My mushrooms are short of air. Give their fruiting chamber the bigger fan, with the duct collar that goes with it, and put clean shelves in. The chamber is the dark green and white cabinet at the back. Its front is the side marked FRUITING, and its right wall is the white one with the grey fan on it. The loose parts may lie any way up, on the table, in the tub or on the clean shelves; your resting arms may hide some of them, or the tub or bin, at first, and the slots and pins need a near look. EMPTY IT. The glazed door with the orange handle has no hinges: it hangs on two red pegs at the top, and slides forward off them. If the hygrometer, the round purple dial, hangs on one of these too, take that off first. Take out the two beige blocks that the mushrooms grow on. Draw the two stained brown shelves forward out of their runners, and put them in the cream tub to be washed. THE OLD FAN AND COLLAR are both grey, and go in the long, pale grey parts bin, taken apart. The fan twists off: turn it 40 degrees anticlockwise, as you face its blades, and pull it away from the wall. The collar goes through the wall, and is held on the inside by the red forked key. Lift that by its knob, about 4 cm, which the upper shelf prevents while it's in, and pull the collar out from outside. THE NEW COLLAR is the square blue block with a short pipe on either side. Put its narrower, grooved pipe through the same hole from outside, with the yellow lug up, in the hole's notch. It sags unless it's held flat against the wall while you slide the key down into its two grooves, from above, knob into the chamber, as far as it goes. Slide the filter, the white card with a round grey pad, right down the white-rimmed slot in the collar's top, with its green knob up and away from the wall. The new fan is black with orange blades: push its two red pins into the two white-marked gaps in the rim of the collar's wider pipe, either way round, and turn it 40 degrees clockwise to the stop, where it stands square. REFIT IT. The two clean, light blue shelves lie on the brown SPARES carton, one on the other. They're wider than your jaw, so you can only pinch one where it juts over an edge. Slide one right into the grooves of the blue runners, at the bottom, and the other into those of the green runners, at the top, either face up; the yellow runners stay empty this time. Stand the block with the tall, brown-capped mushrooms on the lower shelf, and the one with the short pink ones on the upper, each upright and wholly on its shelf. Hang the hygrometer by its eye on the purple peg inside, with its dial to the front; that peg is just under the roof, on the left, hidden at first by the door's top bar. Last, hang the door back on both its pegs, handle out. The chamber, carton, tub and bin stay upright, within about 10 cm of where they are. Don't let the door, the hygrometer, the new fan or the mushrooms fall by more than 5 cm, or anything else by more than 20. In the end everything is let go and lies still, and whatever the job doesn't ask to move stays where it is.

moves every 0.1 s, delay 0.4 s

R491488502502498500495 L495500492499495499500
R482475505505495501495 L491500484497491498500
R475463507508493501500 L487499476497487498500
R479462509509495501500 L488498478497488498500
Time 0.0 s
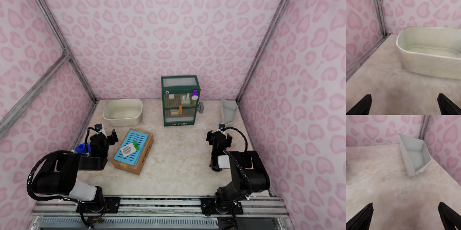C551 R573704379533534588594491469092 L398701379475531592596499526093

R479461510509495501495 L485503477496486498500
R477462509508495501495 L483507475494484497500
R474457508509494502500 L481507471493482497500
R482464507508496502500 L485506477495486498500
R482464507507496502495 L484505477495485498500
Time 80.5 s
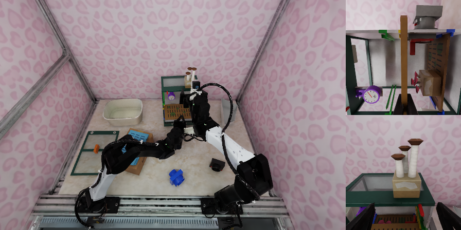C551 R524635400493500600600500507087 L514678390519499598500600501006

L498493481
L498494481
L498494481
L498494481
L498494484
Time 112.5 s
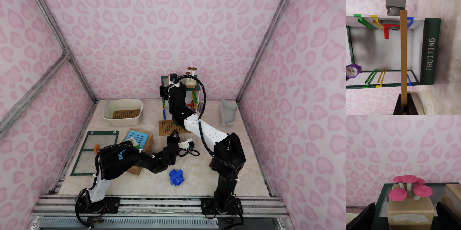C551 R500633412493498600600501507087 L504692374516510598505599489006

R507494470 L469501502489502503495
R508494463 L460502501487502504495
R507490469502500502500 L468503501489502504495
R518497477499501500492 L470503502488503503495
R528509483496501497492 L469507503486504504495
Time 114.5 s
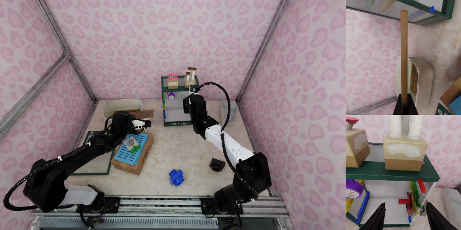C551 R527650400498525597599490505055 L448674384516547587510587451006

R518536498484497502490 L479513513484508501495
R522538499483498503495 L472506519484507500495
R520530499486499503500 L476504515487506500495
R516528501486498504500 L480506516487507499495
R514527504485498505500 L482510517485508499495
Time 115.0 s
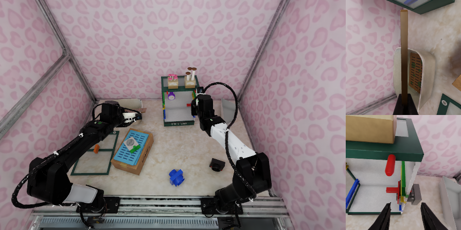C551 R537660401498540592599491506040 L435672391517558580510579440006

R518530508484499506500 L476509524484507498495
R512525503487499505500 L482511516486506499495
R504526505490498504500 L488514516486506498495
R497523508494498504500 L493516516486507498495
R495520513496498504500 L492515522487507497495
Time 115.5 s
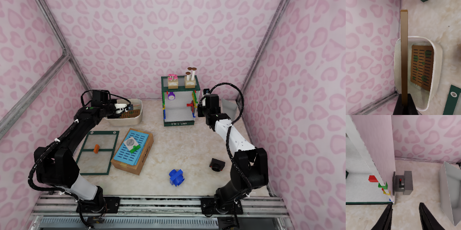C551 R547670403498555583600495506038 L424669401518566573510573432006

R496518513497499503500 L489518518488505498495
R498507509500499503500 L493524509489505498495
R499498506502500503500 L499526502491505498495
R499494503502500503500 L502526500492505498495
R499494503502500503500 L502524501493504498495
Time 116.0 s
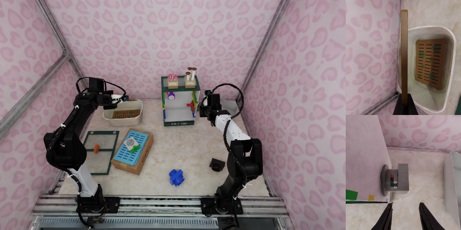C551 R550681407497565576600498506038 L417668413519572567509567426006

R499495502502500503500 L501525501494504498495
R499498501 L501525502494504498495
L501525503495504498495
L501527504495504498495
L501526503495503498495
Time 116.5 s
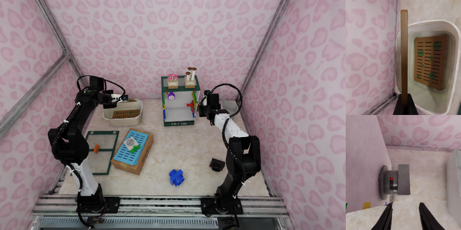C551 R549682409496565576600499506038 L416672415520575564508563423006

L501523501495503498495
R500502498 L501520501495503498495
R500502498 L501518500495503498495
R500502498 L501518500495503498495
R500502498 L501518500495504498495
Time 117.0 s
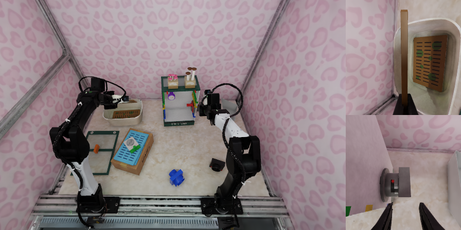C551 R549681409494564577600501506038 L416675416520575563507563423006

R500502498 L500516500496503498495
R501502498 L500509499497502498495
L500502498
L501499497
R500498500 L501499498
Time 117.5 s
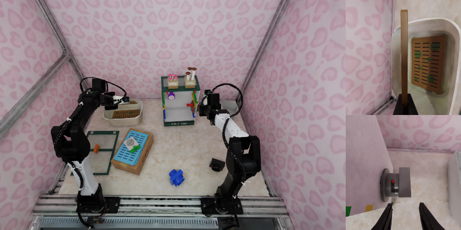C551 R549681409494564577600501506038 L416678417521576561507561421006

R500498500 L500499498
R500498500 L499499499
R500498500 L499498499
R500498500 L499497500
L499497501
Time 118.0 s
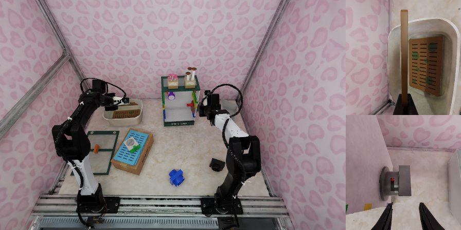C551 R549682409494564577600501506038 L416680417524577559507559420006

L500497501
R500498500 L500497501
R500498500 L500497501
L500498501
L500498501
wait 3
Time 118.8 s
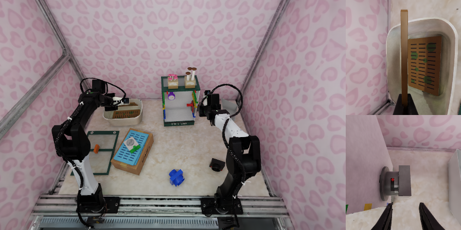C551 R549682409494564577600501506038 L416680416524578559507559419006

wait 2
R497501504501500499494 L498511504
R494504508501500499494 L497521508500499502495
R495507513502500499494 L497532511
R496509517 L496543513
R498513519 L497549513
R500515519501501499500 L497547514
R500511516 L497536511
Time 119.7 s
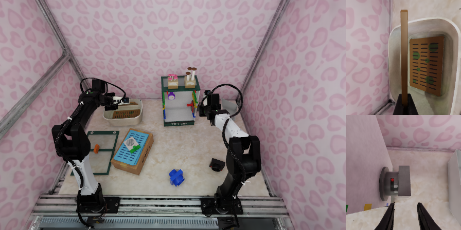C551 R549682409495564577600501506032 L416680417523576560507560421006

R500507513 L498526509
R500504511 L499520507
R500504510 L499519506502500501495
R500505509 L499519503
R499506508 L499519501
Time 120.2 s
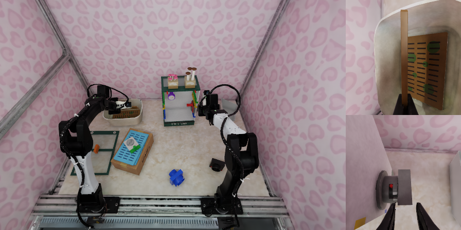C551 R549685412495563577600500506030 L416694421523578558507558419006

R499506506 L499516501498500501540
R500505504 L499514500498500501540
R500501502 L499514499498500501531
L499514499498500501506
L499514499
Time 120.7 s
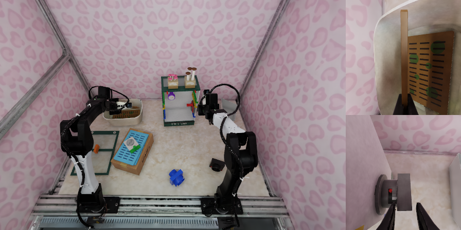C551 R549685414496562578600500505030 L416696423523576560507561421012

L499513497
L499510497
L499504498
hold
hold
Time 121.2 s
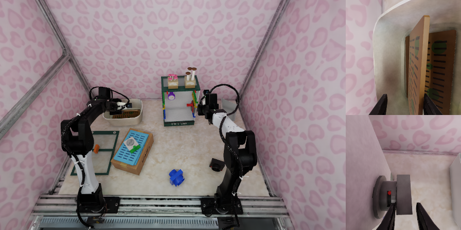C551 R549686415496562578600500505030 L415698424523576560506561421049

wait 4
L501492497
L501487494
L501483492501500500500
L501480491
L503479489
L504477488
L505476488
L505477488
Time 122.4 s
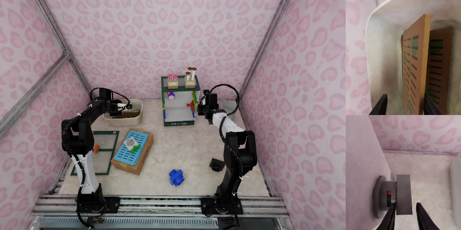C551 R549686415496562578600500505029 L415700423522578559506559420049

L504478487501500499500
L503480487
L503483489
L504485490
L504487491
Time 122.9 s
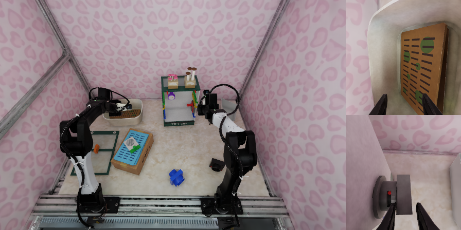C551 R549686415496562578600500505029 L415697421522577559506560420049

L504487491
L504486492
L504486492
L503487493
L502492496
L502499497
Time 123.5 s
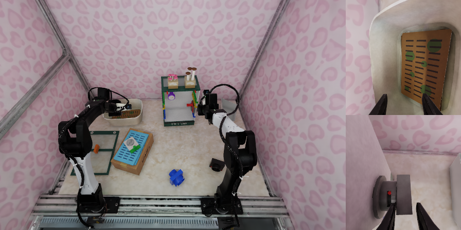C551 R549686415496562578600500505029 L415696420522577559506560420049

L501504499
L501504500
L501503501
L501502501
L501502501
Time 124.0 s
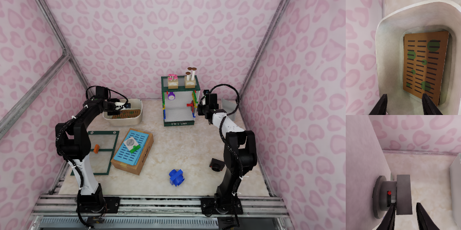C551 R549686415496562578600500505029 L415692418522577560506560421049

L501502501
L501502501
L501502501
L501502501
L501502501
L501502501
L501502501
L501502501
L500502501
L500502501
L500502501
R498501499 L500487499
R496501499499499500500 L501472496
R495501499 L501467496
R496501499499499500470 L508465491499498495500
R496500500500499500470 L515469483497495489500
R498499500500500500479 L523476477495492482500
R498500500500500500480 L528476476497490478500
R498500500500500500480 L531480476497488476500
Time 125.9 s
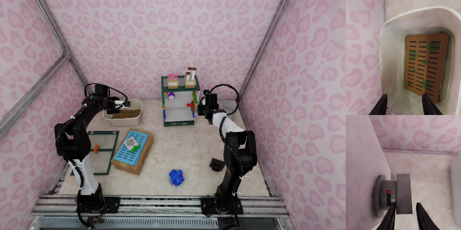C551 R549686415496563578600500505025 L416688418522577560507560420049

R498499500 L532484481497487475500
R498500500 L533484488498486474500
R498499500 L533483491499486473500
R498495498506500501490 L533480492500486473500
R499491495513500502490 L534477494501486473500
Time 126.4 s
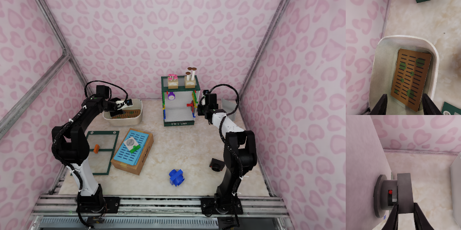C551 R549686415496563578600499506021 L425686410533577555527549417049

R499492494518500502490 L534475497502486473500
R499492494520500502490 L534475498502485473500
R499493495520499502490 L534475499502485473500
R499493496520499502490 L534475500502485473500
R499502496519499502490 L533473501502485473500
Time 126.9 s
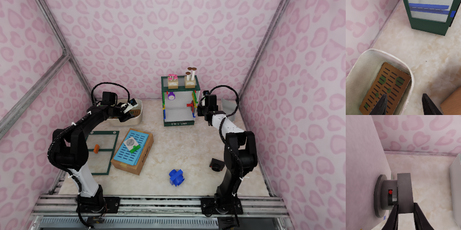C551 R549686414496558581600499505021 L438688404545570555553528420049

R499510497517499502490 L533472502503485472500
R499509497518499501490 L532471503503484472500
R499509497518499501490 L531470504503484473500
R499508497518499501490 L530469506504483473500
R499506497518499501490 L528468507504482473500
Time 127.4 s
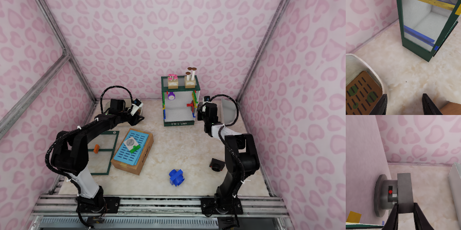C551 R549687413496539592600500504021 L453690400555560558571503430049

R499505497518499501490 L528470508503481473500
R499504497517499500490 L527470509503481472500
R500504498517499500490 L527473510503481472500
R499503498517499500490 L526480510501481472500
R499502498513499500490 L526485510500480473500
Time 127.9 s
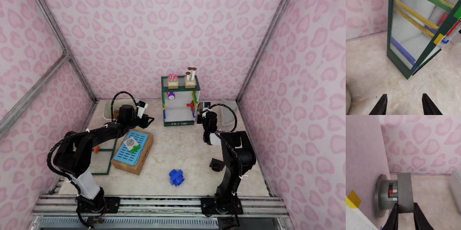C551 R548689413496519598600501504021 L468689397562547563578475442049

R499501499509499500490 L526486510499480473500
R500501499505499499490 L525483510500480472496
R500500499503499499490 L523482511500480472500
L523480512500479471500
L524477513501479471500
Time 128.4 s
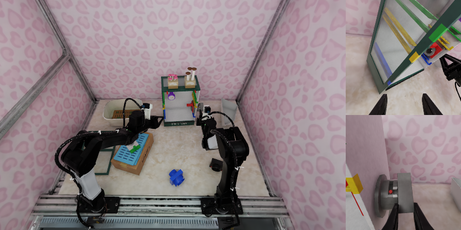C551 R548690413496501600600501504021 L483687395563532571575449457049

L526472515502479470500
L525471515502479469500
L524472515501479469500
L523475514500479469500
L524477514500479470500
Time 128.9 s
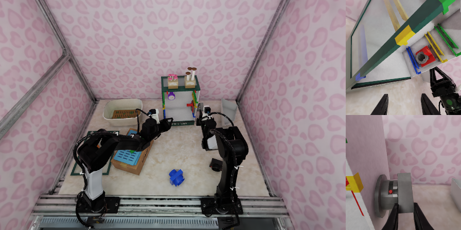C551 R548690413496500600600501504021 L498690394557522579563426476046

L524480514499480470500
L524482516498480471500
L524484516497480471500
L523485519497480472500
L519491520496482476500
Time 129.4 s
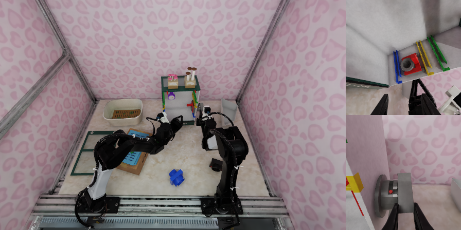C551 R548690413496500600600501504021 L514687395547510588539408489046

L511496518495485482500
L498500520496488490500
L491500521497491496500
L489499522499493499500
L490498521500494500500
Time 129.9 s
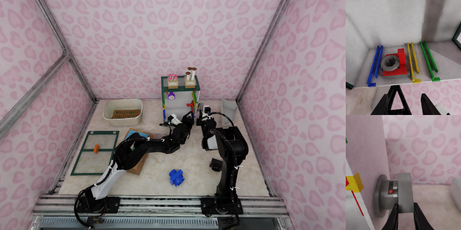C551 R548690413496500600600501504021 L529683399534499594506400497046

L488499521500494500500
L489499519500494501500
L490498518500495501500
L491497517500495501500
L491497517500496501500
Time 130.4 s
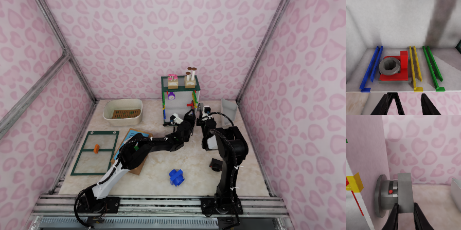C551 R548690413496500600600501504021 L530683404529500596499400500046

L491497514500496501500
L492498511500497501500
L493498509500497501500
L494497508501497501500
L494497508501497501500
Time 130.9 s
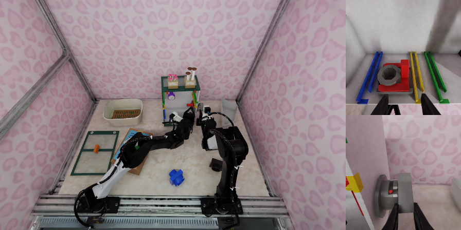C551 R548690413496500600600501504021 L529683408527500596499400501046

L494496508501497501500
L494497507501497501500
L494498505501497501500
L496500502
hold
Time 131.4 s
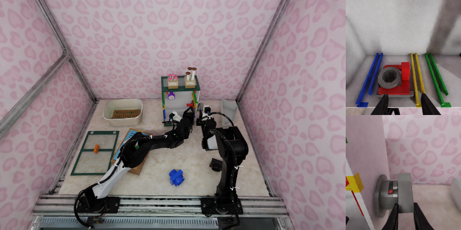C551 R548690413496500600600501504021 L529683409527501596499400501046

hold
hold
hold
hold
hold
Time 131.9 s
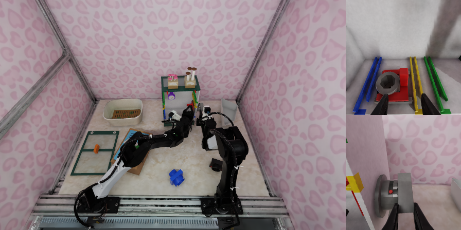C551 R548690413496500600600501504021 L527683411525500597500400500046

R505501499
R510501499
R510501499
R511501499
R514501500
R516501503
R515502507
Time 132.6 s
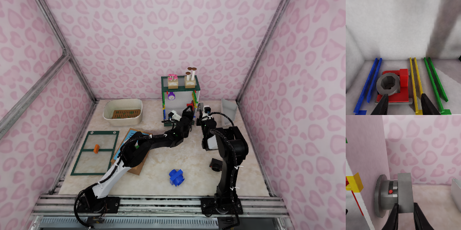C551 R549690413495500600600501505021 L527683411524500597500400500046

R512502510
R513502510
R515501506
R515501504
R514501504
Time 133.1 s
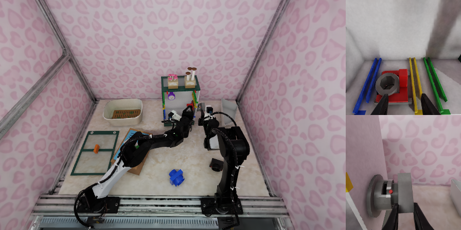C551 R551690413492500600600501508021 L527683411524500597500400500046

R514502504501503500490
R514502504501503500490
R513502504501503500490
R513501504501504500490
R513501503501504500490
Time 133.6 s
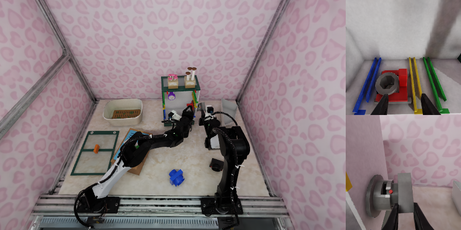C551 R551690414490499599599501510021 L527683411524500597500400500046

R513501503501505500490
R513501503501505500490
R515501502501505500490
R518502500501505500490
R519502499501505500490
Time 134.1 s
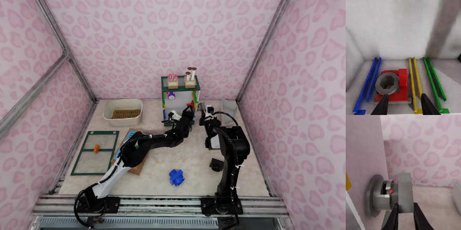C551 R551690414489499599599501511020 L527683411524500597500400500046

R517502499501504500490
R510501499
R503501498
R501501498
R501501498
R501501498
R501500498
